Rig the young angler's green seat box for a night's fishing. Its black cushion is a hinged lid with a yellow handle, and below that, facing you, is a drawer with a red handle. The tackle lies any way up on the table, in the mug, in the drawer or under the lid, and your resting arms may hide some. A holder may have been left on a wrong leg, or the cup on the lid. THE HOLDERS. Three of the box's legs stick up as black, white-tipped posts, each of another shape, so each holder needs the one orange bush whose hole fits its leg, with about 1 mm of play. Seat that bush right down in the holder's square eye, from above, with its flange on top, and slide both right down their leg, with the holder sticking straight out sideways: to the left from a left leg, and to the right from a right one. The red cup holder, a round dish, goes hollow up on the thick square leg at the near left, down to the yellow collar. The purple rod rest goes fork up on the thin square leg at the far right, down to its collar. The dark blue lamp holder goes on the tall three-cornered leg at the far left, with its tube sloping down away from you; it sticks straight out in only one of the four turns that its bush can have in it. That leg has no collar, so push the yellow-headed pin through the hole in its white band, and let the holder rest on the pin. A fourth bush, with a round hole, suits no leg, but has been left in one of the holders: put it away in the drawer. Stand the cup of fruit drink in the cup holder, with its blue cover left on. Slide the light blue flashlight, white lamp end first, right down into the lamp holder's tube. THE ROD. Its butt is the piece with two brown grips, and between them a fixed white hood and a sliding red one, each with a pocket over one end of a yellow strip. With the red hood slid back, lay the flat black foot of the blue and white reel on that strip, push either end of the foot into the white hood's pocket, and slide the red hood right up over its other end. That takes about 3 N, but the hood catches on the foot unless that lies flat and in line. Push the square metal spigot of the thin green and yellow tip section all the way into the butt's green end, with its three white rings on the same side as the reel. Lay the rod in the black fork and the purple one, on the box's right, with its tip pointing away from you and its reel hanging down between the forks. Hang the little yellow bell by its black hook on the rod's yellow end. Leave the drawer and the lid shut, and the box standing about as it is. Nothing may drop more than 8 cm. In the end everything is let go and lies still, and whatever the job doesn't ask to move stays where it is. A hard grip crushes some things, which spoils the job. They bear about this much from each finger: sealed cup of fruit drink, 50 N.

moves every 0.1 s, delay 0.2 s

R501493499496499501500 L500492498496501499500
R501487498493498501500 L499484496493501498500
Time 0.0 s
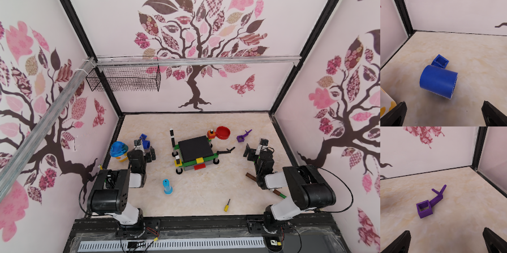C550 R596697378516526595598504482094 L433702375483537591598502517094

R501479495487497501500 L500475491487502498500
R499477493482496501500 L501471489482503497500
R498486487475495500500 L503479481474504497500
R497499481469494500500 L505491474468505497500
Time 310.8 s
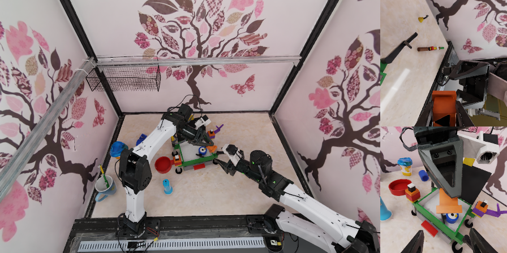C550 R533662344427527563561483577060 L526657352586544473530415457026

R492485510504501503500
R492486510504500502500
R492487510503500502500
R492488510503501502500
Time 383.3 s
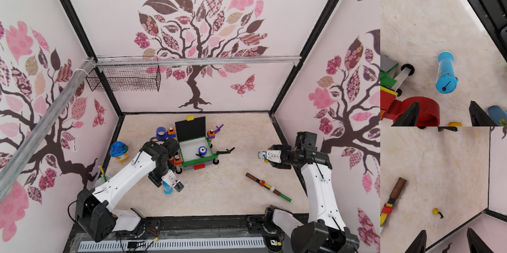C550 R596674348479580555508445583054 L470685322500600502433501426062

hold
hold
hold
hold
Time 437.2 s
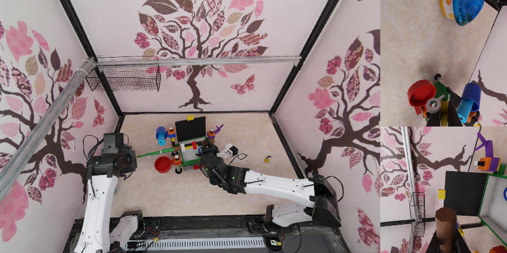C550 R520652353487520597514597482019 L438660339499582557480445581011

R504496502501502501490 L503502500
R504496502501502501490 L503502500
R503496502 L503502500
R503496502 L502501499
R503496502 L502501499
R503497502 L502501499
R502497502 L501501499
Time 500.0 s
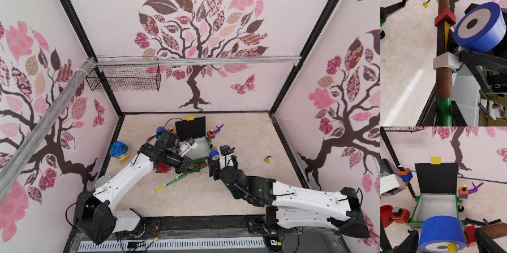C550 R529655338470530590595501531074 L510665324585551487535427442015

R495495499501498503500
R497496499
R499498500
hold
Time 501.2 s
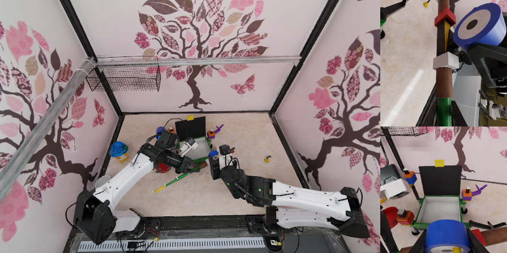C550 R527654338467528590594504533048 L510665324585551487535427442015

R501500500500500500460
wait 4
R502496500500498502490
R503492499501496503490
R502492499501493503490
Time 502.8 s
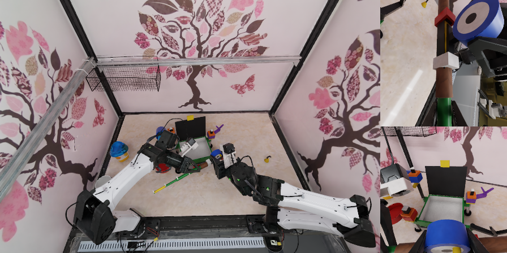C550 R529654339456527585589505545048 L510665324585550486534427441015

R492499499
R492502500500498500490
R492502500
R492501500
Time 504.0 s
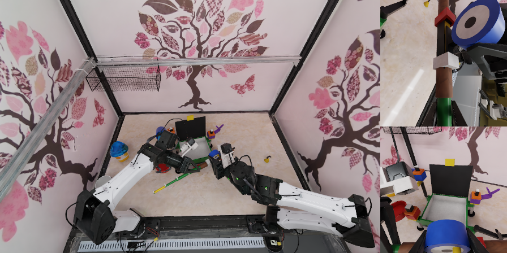C550 R527655339453528584588505548048 L510665324585552487536427442015

R499498500
R500498500
R500498500
R500498500
hold
hold
R500498500
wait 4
R501500500500500500537
R501500500500500500537
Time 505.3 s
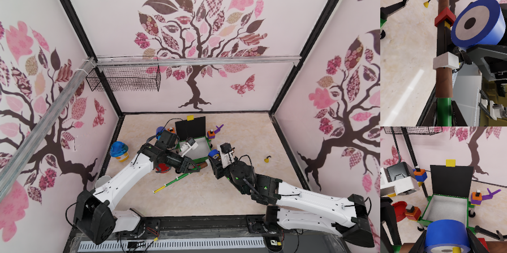C550 R527654339452528583587505548048 L510665324585552487536427441015

R500500500500500500530
hold
L500502501
L500502501
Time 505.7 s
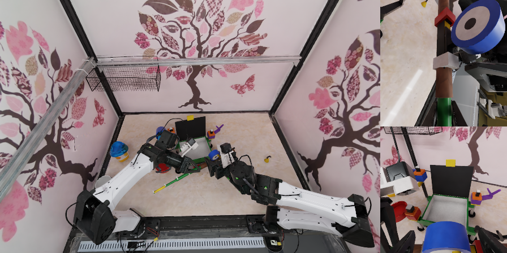C550 R527654339452528583587505548083 L510664324585550486534426442015

L499502502
L499502502
L499503501
L500502501
L499502501
L499502501
L499502501
L500502501
L500502501
L500502500
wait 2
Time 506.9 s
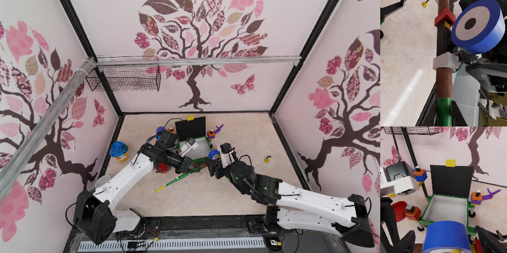C550 R527654339452528583587505548083 L510665324585551487534427441015

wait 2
R504497495
R507495490500501501500
R510493486
R512490485500502503500
R515487485500502503500
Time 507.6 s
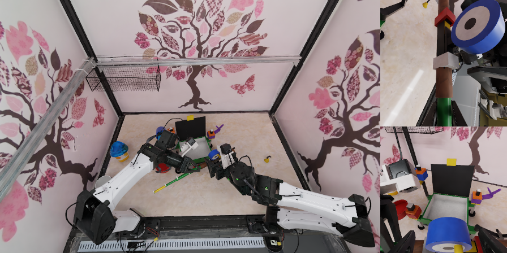C550 R527654338452528583587504549083 L510665324585551487535427441015

R516484483500503504500
R518485481500503503500
R520488481500503502500
R521503490496504502471
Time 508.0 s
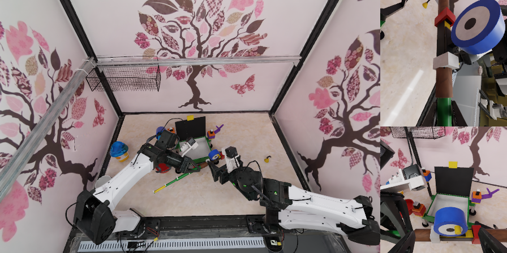C550 R529649332449526582586506551083 L510665324585551487535427441015

R521515499492504503471
R521518504488502508484
R521519503486500513500
R519519500484497516500
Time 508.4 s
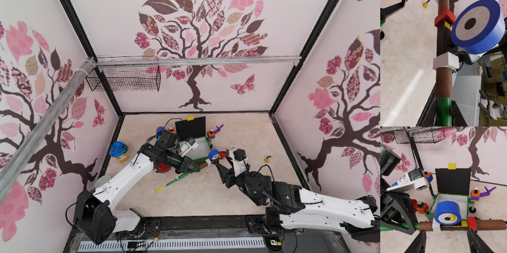C550 R534647328449525582586512550054 L510665324585551487535427441015

R514518496482495518500
R511519496481493519500
R508521495481492519500
R506520494482491520500
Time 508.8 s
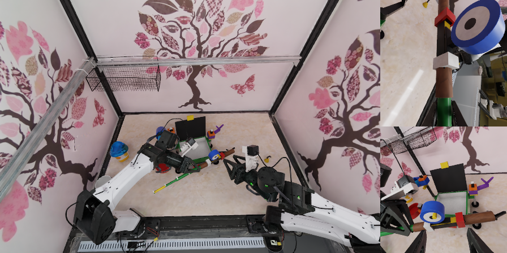C550 R542648331446525580583534545054 L510665324585551487535427441015

R502516493483490521500
R501514493483490522500
R499514494483489522500
R498513494483489522500
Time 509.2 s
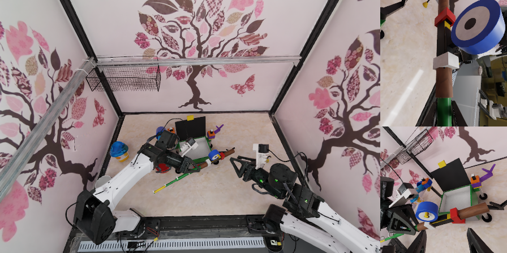C550 R548650332440524576572557540054 L510665324585551487535427441015

R496511493484488523500
R494511493485488523500
R494511493485488523500
R494511494485489524500
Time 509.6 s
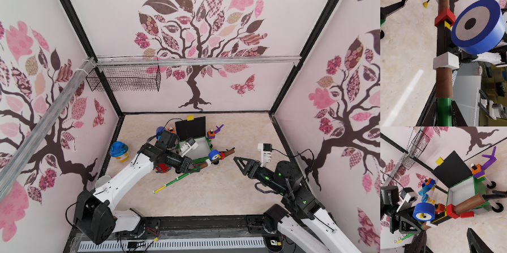C550 R551653333434523572560574532054 L510665324585551487535427441015

R495510495485489524500
R495512497484490524500
R494513499483490524500
R494512499485491522500
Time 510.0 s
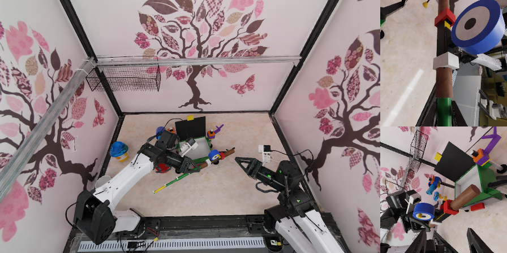C550 R553659334426518565538590519054 L510665324585551487535427441015

R495511499486492521500
R496506499489493520500
R497504499490494519500
R497504499492494516500
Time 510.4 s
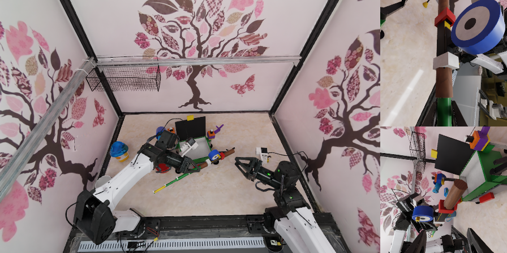C550 R552664335420512559518598505054 L510665324585551487535427441015

R497504500494495514500
R494502501497496510500
R491500501499497506500
R491498502501498504500
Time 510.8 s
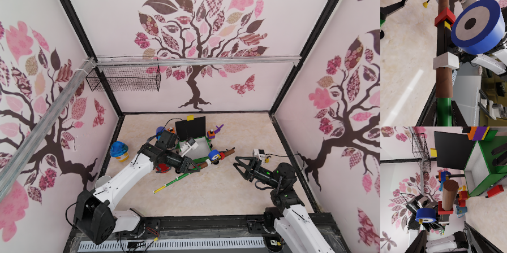C550 R552666336417505555503600495054 L510665324585551487535427441015

R490499502502499502500
R492500504
R493501505
R495500505
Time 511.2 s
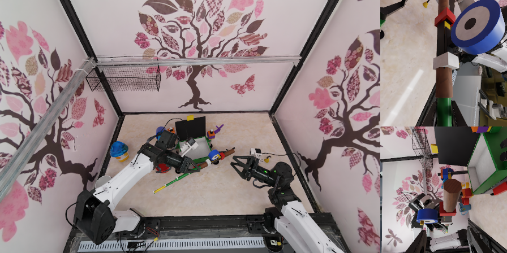C550 R548665337415503552500600495054 L510665324585551487535427441015

R498500504
R500499502
R501498501
hold
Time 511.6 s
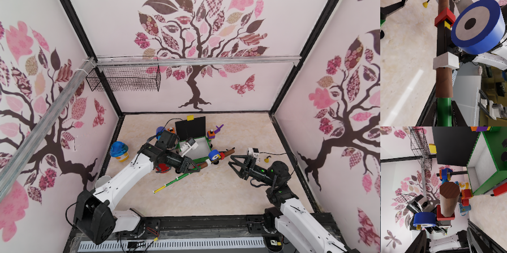C550 R547666338415503552500600494054 L510665324585551487535427441015

hold
hold
hold
R499502499
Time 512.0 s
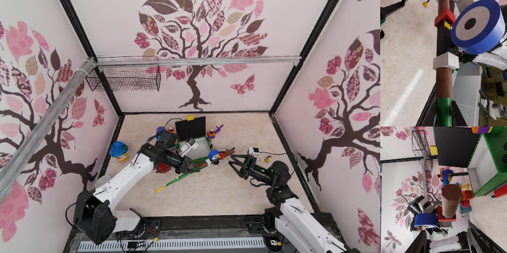C550 R547666339415502553500600495054 L510665324585551487535427441015

R499503499
R500504499
R500504499
R500502500
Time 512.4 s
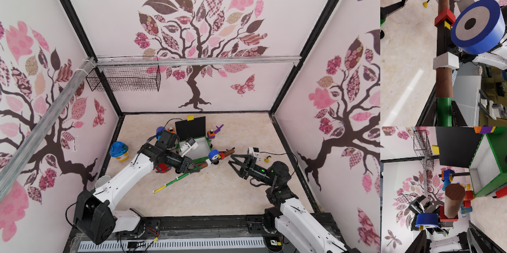C550 R547665339415502553499600496054 L510665324585551487535427441015

hold
hold
R493501504499500501492
R487501508499500501492
R486499509500500501495
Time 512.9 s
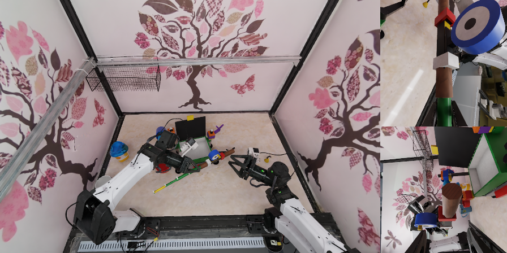C550 R547666338415502553499600496052 L510665324585551487535427441015

R489498512
R492492511502502501500
R492488510504501502500
R492487509504501502500
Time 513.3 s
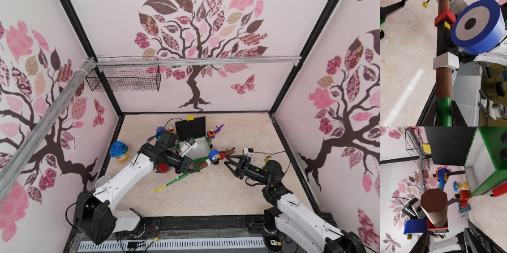C550 R542669340415505552500600491046 L510665324585551487535427441015

R494485509505501502500
R493484508505501502500
R491484507505500502500
R491484507504500502500 L501499498
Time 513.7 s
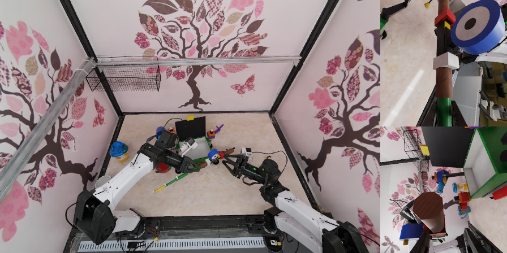C550 R540671342415505553500600490046 L510665325585552488536427442015

R493482505505499502500 L502498496
R495482504505499502500 L502498495
R495482502505498502500 L502497495
R495482502505498502500 L502498495
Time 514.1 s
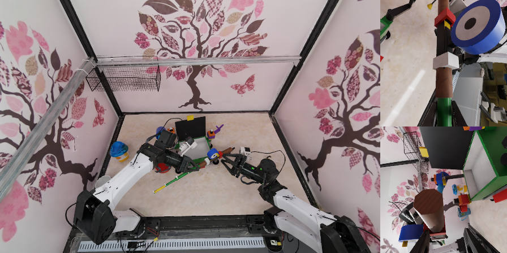C550 R539671343416506554500599490046 L509666326584553489538428442015

R495482502505498502500 L502498495
R495482502505498502500 L502498495
R496484502504498502500 L502498495
R497487500504499502500 L502499496
R498493500 L501500496
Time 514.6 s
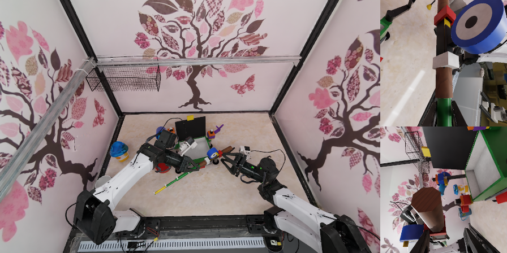C550 R539669344416504554500600491046 L509665325585552489537428442015

R499498499 L500500498
hold
R500503500
R500504500 L499501501
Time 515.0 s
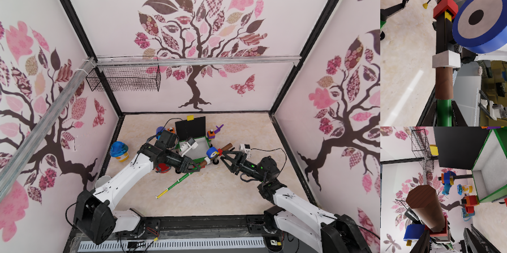C550 R538666344416500553498600496046 L510665324585551487534427441015

R500504500 L499501501
R501504500 L499501502
R501504500 L499501502
R501504500 L499501502
R501504500
R501504500
R501503500
R501503501
R501503501 L500500502
R501502501 L500500502
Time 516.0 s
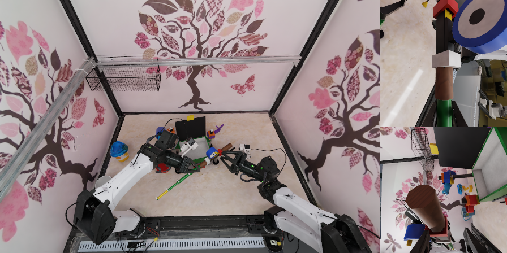C550 R538666344415501553498600495046 L510665324585551486534427442015

R501502501 L500500502
R501502501 L500500502
R505505498498500499500 L500500502
R509508495497500499500 L500500502
R510510493497500498500 L500500502
R508511492 L499500503
R505507496500496496512 L499500504
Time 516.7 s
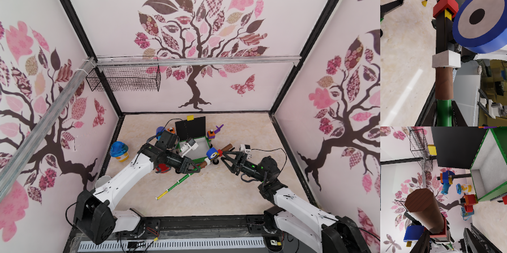C550 R539666344415502553498600494046 L510665323585551486534426442015

R503502502502493493512 L499500504
R503496503504490492507 L499500504
R501489501507488492500 L499500503
R496490498506488493500 L500500502
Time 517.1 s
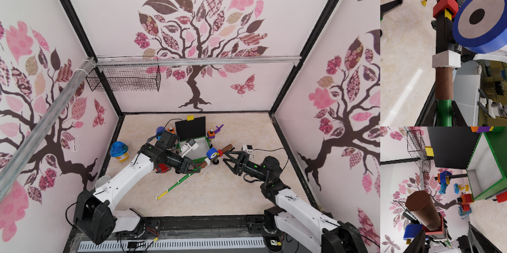C550 R541667344415505552501600492057 L510665323585551486534426441015

R492495496504489494500 L500500502
R489498497503492496500 L500500502
R489499499504495498500
R489497500505497499500
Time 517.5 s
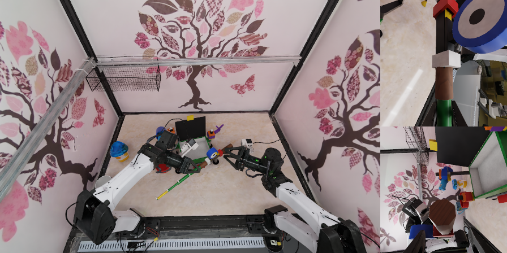C550 R541663346411508544507600497057 L510665323585551486534427441015

R491495500505498500500
R493491502506499500500
R493490504507500501500
R494491505507501501500
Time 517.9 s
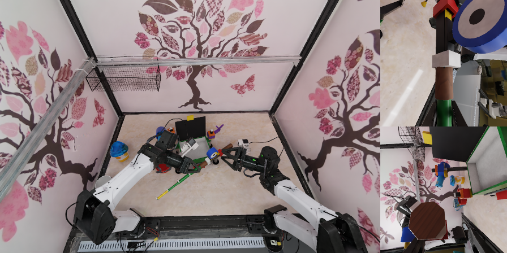C550 R538665345409510540509599495057 L510665323585551486534427441015

R494492505506501501500
R494491505506501501500
R495491504505501501500
R497491503505501501500
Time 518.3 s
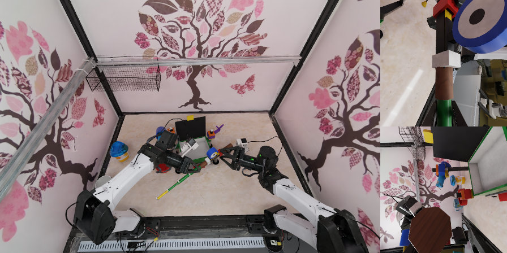C550 R536665346409510540509600496057 L510665324585551486534427441015

R498491503505501501500
R499491502505501501500
R498491502505501501500
R499492502505501501500
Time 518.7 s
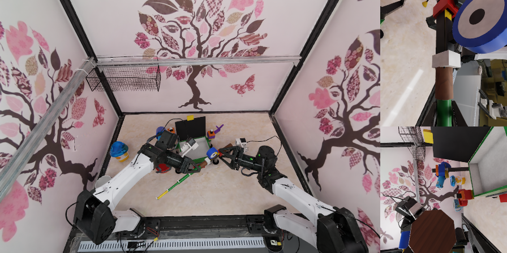C550 R535665346409510540509600496057 L510665324585551486535427441015

R499492502504500501500
R500495501503500500500
R500497501
hold
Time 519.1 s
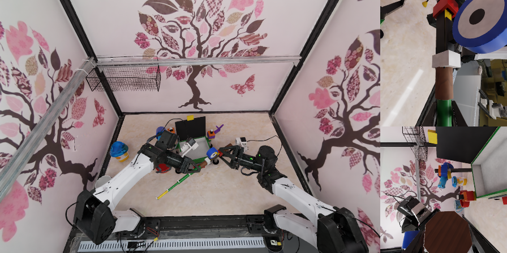C550 R535663346409508541508600499057 L510665324585551486535427441015

hold
hold
R501502498500502500488
R502502495500504500488
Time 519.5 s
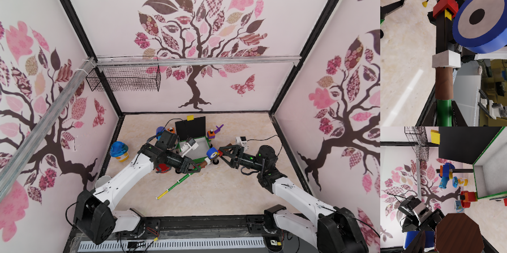C550 R535663347409507541508600501057 L510665324585551486535427441015

R502502496500506501494
R502503497499507501500
R502509500497508500500
R502509501497508500500
